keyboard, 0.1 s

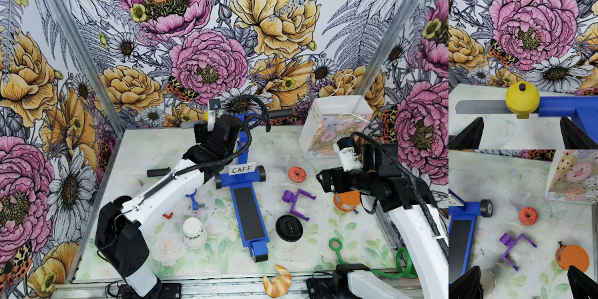R 343 597 394, -14 74 65, 98 1 21, 94. L -36 522 549, -17 26 95, 98 1 18, 84. Camera 860, 0 77 64, 100 0 0

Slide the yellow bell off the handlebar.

-
